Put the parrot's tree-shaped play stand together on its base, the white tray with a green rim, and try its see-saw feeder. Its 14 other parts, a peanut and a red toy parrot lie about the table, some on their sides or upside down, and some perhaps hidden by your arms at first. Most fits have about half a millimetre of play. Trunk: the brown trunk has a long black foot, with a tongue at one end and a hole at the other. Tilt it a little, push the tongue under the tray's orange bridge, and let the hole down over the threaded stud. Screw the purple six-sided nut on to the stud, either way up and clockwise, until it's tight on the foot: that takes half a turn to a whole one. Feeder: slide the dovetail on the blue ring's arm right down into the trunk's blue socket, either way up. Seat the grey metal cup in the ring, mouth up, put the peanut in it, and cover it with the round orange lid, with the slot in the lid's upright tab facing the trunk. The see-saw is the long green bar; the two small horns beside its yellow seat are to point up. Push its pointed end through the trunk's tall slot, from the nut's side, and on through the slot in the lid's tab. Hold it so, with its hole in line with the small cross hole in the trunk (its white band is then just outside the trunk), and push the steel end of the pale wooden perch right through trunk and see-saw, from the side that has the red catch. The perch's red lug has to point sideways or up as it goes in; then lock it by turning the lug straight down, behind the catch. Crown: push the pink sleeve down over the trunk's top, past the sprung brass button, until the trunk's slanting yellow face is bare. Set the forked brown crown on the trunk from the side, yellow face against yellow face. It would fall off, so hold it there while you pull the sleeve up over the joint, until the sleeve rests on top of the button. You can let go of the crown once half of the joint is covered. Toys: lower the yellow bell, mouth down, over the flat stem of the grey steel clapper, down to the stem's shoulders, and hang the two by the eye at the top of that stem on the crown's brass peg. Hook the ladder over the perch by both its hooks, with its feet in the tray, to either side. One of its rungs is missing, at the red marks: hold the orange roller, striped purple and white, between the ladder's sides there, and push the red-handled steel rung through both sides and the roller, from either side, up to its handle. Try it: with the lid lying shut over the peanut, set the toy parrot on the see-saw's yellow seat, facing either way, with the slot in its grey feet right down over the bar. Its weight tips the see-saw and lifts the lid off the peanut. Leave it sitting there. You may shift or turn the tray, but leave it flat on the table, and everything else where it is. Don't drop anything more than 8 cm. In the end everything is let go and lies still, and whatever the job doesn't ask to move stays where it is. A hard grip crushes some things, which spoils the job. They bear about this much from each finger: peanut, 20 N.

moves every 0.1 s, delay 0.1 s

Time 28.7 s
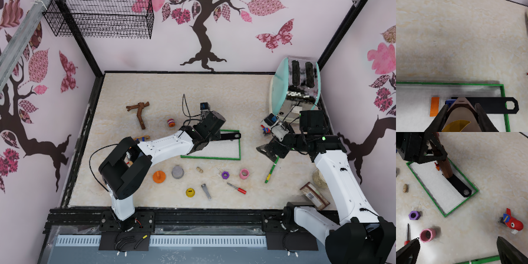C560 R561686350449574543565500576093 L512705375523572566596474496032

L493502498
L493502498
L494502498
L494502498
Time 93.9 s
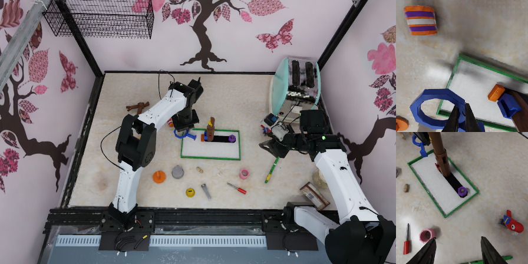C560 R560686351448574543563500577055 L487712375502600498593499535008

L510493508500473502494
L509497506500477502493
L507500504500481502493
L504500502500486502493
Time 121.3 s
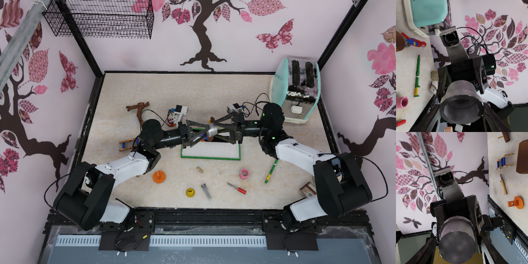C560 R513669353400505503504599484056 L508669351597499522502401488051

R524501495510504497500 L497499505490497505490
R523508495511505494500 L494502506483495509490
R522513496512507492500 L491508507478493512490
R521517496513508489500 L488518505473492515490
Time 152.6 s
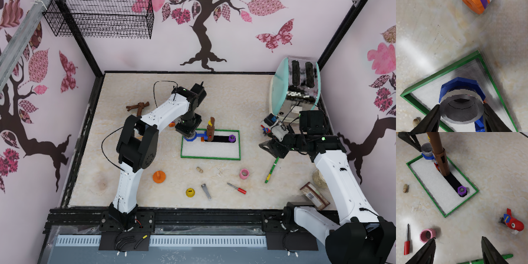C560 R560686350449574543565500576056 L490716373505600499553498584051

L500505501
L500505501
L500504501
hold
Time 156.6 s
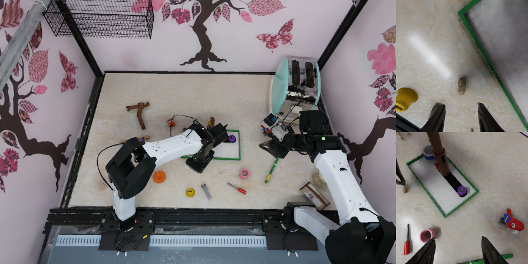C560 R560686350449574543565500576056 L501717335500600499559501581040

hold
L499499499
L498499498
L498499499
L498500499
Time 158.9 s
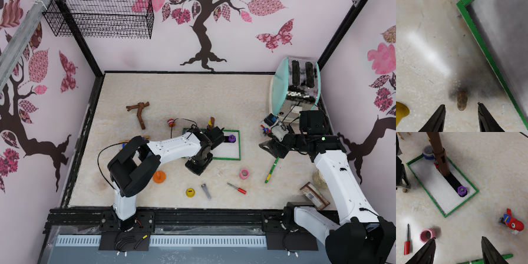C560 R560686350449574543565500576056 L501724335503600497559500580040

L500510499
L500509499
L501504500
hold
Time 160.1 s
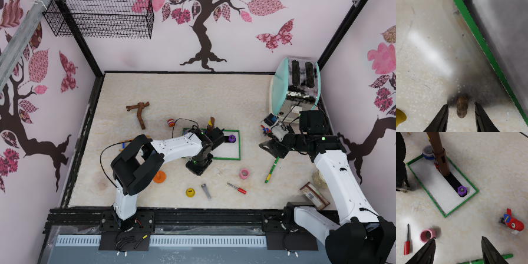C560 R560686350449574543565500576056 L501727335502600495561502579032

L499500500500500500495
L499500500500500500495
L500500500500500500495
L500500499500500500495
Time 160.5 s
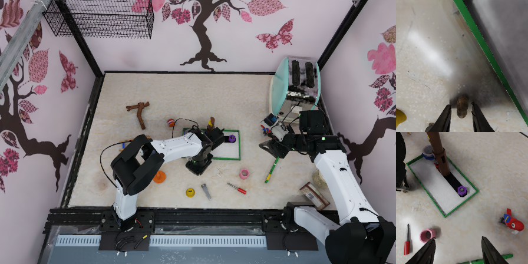C560 R560686350449574543565500576056 L501727335502600495561502579026

L500500499500500500495
L500500500500500500495
L500499500500500500495
L500499500500500500495
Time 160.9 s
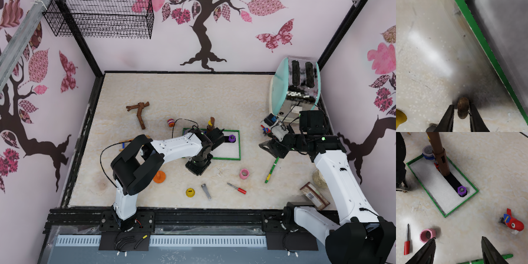C560 R560686350449574543565500576056 L501727335502600495561503579019

L500499500500500500495
L500499500500500500495
hold
hold
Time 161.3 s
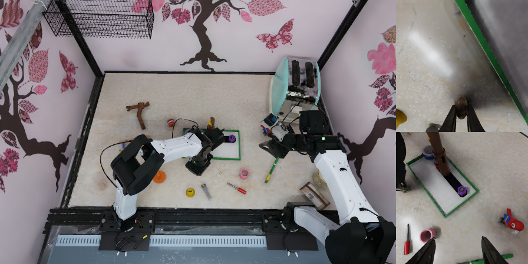C560 R560686350449574543565500576056 L501727335502600495561503579013

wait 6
L500496500
L500492500
L499485503
L499479507501499500500
L496471517502496500500
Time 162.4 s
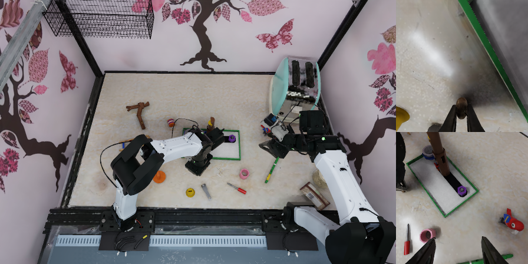C560 R560686350449574543565500576056 L500726335501600494560504580013

L492466525503493501500
L489465532503491502500
L486467536504490503500
L486475530503491504500
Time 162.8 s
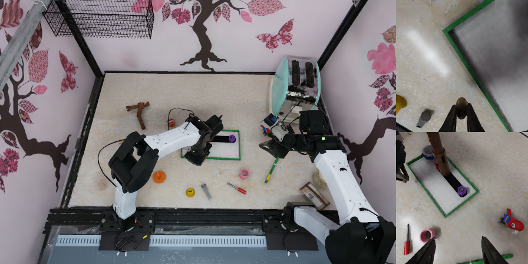C560 R560686350449574543565500576056 L500717344504600497554500584013

L484483530502490505500
L483490531501489506500
L484494531501489506500
L485496529501490505500
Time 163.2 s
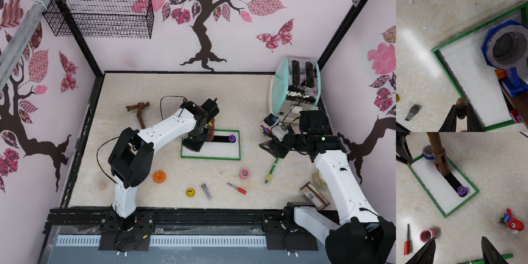C560 R560686350449574543565500576056 L497710355503600501545497589013

L487498523501492505500
L489500519501494504500
L491502517500496504500
L492503516500497503500
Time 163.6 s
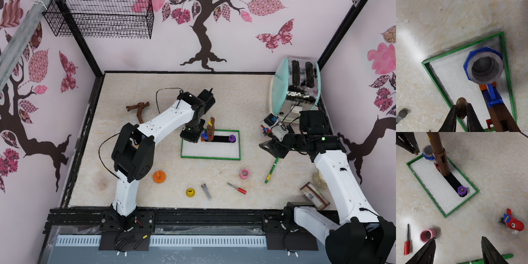C560 R560686350449574543565500576056 L494708363501600503539497592013

L493503516500498503500
L493504514500499503500
L494503514
L494504514
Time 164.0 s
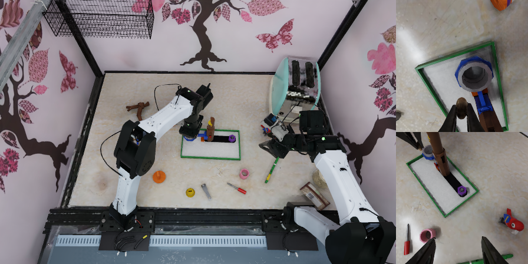C560 R560686350449574543565500576056 L492708367500600503536497593013

L494504513
L494505512
L495507510
L496508509
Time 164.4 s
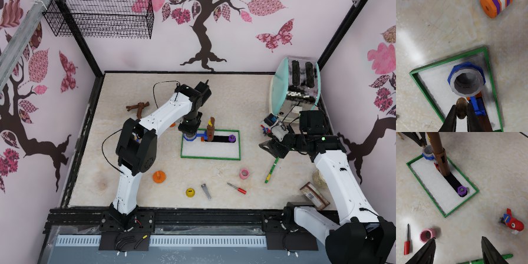C560 R560686350449574543565500576056 L491709371500600503536497593013

L497511507
L498512507
L498511506
L499512506
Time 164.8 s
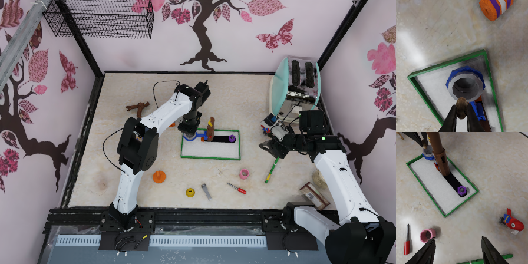C560 R560686350449574543565500576056 L491710372499600502536498593013

L499514505
L498516504
L498514504
L498512504
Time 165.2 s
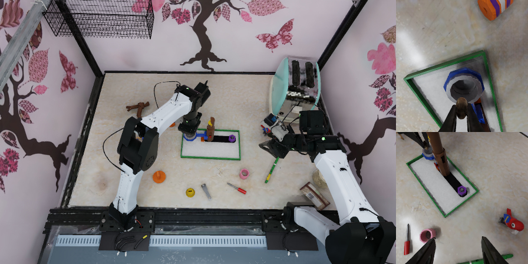C560 R560686350449574543565500576056 L491712372500600503536498593013

L498510504
L498509503
L497509503
L497509503
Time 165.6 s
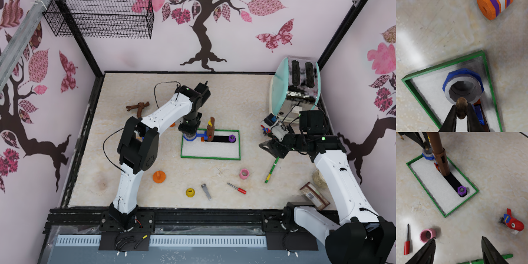C560 R560686350449574543565500576056 L491712372500600503536497593013

L498508502
L498506502
L499502501
hold
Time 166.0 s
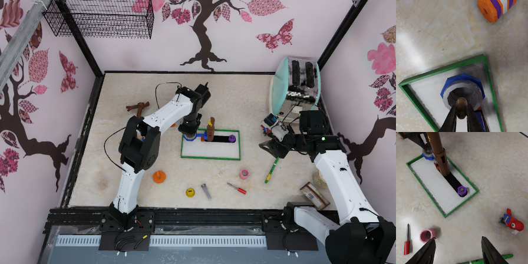C560 R560686350449574543565500576056 L491715373498600503537498593013

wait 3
L500502500
L500505500
L500506500
L500507501
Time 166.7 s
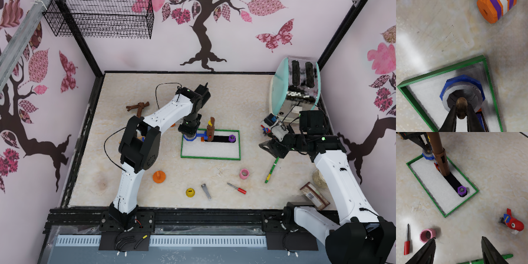C560 R560686350449574543565500576056 L490715373498600503537498593013

L501508502
L501507501
L501509501501500499500
L500510501
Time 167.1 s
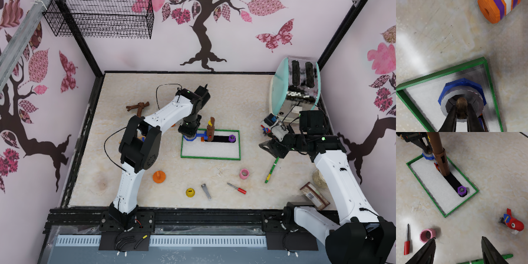C560 R560686350449574543565500576056 L490717373498600503537498593013

L501507501
L502502503
L503499503
L502499502
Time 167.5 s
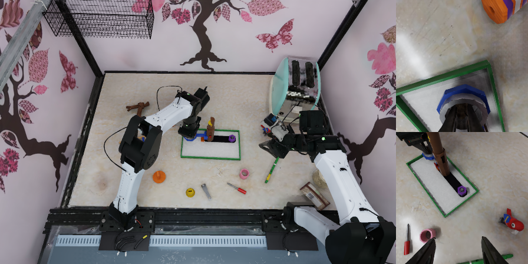C560 R560686350449574543565500576056 L490720373498600503537497593013

hold
hold
hold
L501499500500500500507
L501499500500500500507
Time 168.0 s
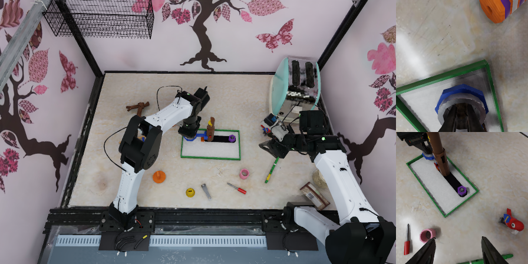C560 R560686350449574543565500576056 L490720373498600504537497593013

L501499500500500500505
hold
hold
hold
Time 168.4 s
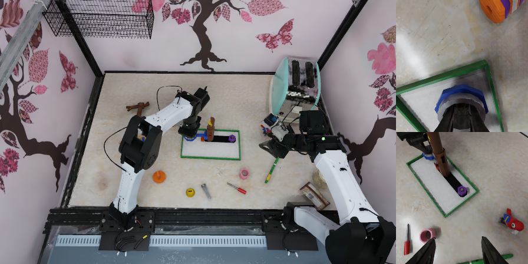C560 R560686350449574543565500576056 L490720373498600504537497593019

L500495500
L500491499
L500486498
L500483496500502500500
L497480491500504501500
L495476488501506501500
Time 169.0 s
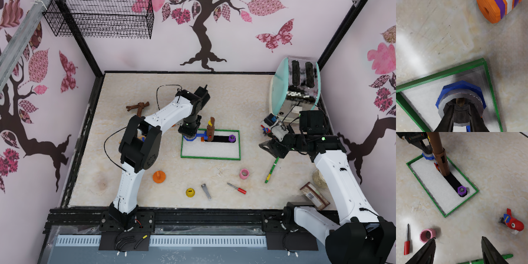C560 R560686350449574543565500576056 L490718373498600504537497593019

L491473481503510501500
L486471475504513501500
L481475466505518502500
L480480464506522503500
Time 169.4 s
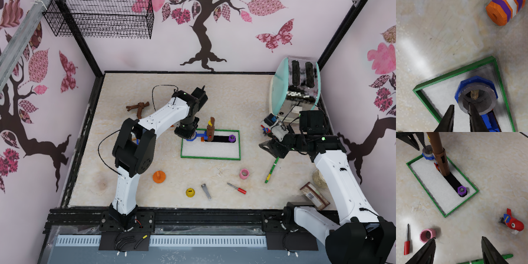C560 R560686350449574543565500576056 L486713367497600504545498589019

L479485464507524503514
L480486466508525503514
L487488479507519501508
L487489480507520501500
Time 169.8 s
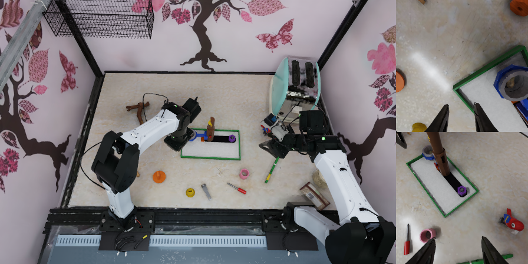C560 R560686350449574543565500576056 L479710354495600507563498578032

L485491477507521502500
L486493478506518502500
L485490476507519502500
L484490475508520503500
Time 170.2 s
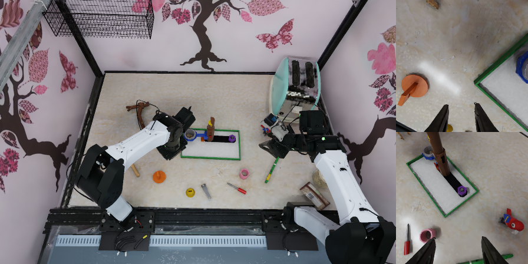C560 R560686350449574543565500576056 L473708346495599511576497565032

L485494478506517503500
L484493476506518503500
L482495476506519504500
L484498478504516504500
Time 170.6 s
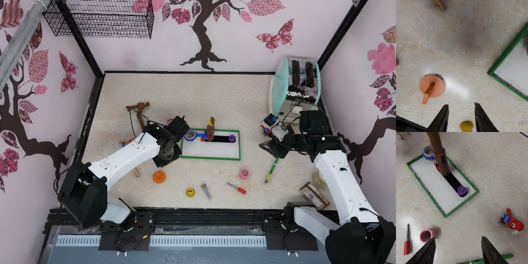C560 R560686350449574543565500576056 L468707338495599516586496551032

L486499481505515504500
L487503484504514504500
L486506482504514504500
L490502489504510502500
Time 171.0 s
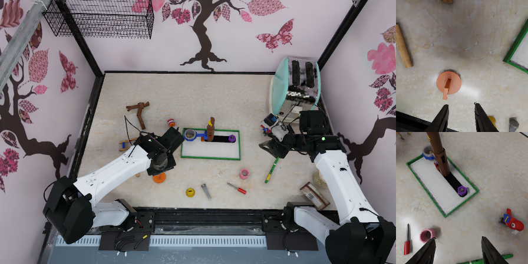C560 R560686350449574543565500576056 L463707331494598519593499538032

L493503494504508501500
L495506496503506501500
L495508495503506501500
L497506497504505501500
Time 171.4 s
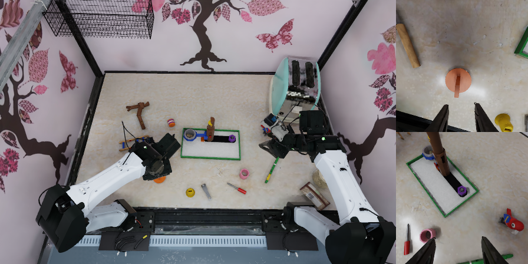C560 R560686350449574543565500576056 L460709327493598520595501531032

L498505499505505500500
L498505499505505500500
L497506499504505500500
L499503500504504499500
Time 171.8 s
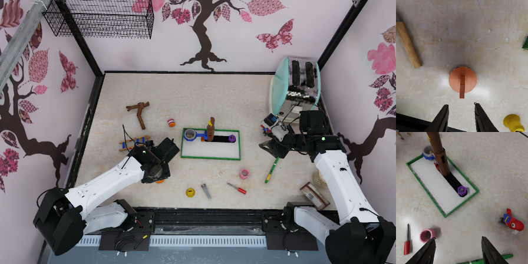C560 R560686350449574543565500576056 L459712325492598521596502527032

L500501502504502499500
L501499503504502499500
L501499503504501499500
L501499503503501499500
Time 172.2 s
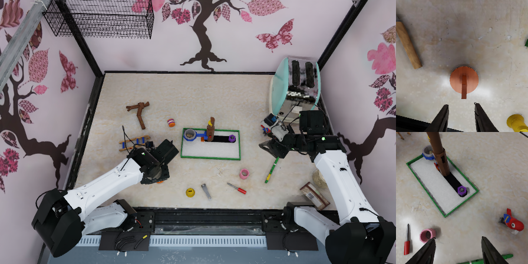C560 R560686350449574543565500576056 L458712325493597521597502525032

L501499503503501499500
L501499502
hold
hold
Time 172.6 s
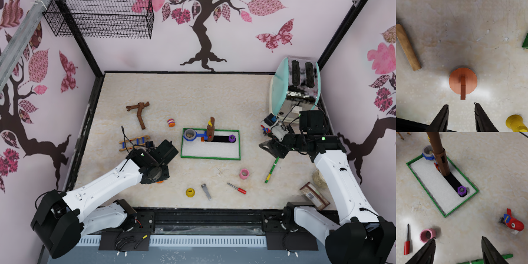C560 R560686350449574543565500576056 L459712325494597523597501524032

hold
hold
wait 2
L499505501
L499509503500498500500
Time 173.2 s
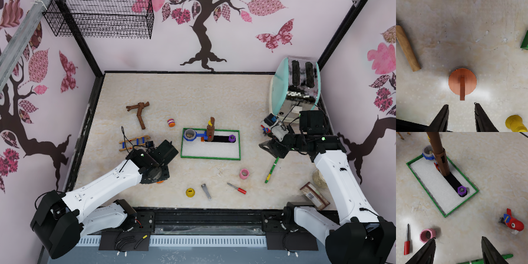C560 R560686350449574543565500576056 L459712326494597524597500524032

L499514505
L500515506
L500515507
L500512507501498499500
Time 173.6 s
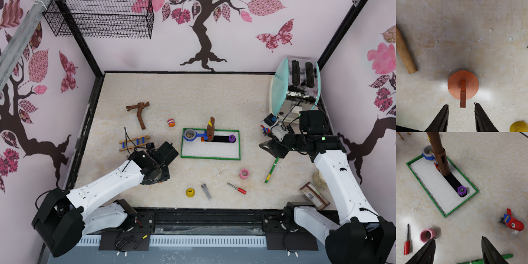C560 R560686350449574543565500576056 L458716326493597524597501525032

L501510507
L500510506
L500508505
L500508504
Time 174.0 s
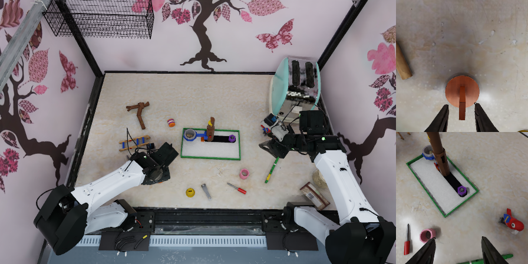C560 R560686350449574543565500576056 L458719327494597525597500525032

L500508504
L499507503
L499505503
L500502503
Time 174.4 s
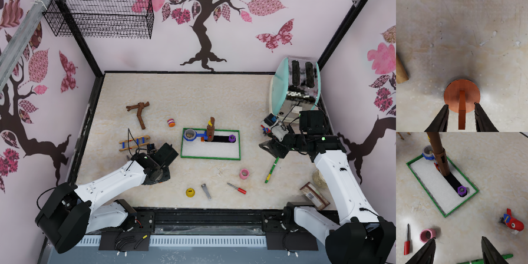C560 R560686350449574543565500576056 L458721328494597525597500525032

L500502502
hold
hold
hold
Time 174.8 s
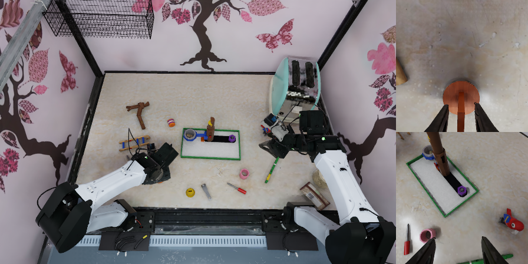C560 R560686350449574543565500576056 L458721328494597525597500526032

hold
L500500500499499500468
L501499500499500500468
L501499500500500500480
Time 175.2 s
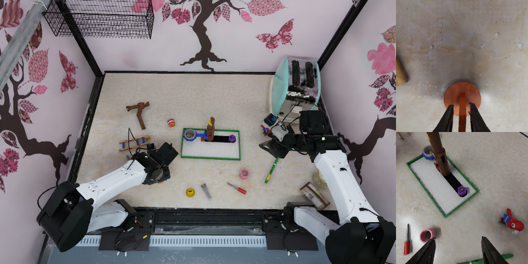C560 R560686350449574543565500576056 L458722328493597524597500526014

L501498500500500499495
L501498500500500499495
L501498500500500499495
L501498500
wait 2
L501498501
L501498501
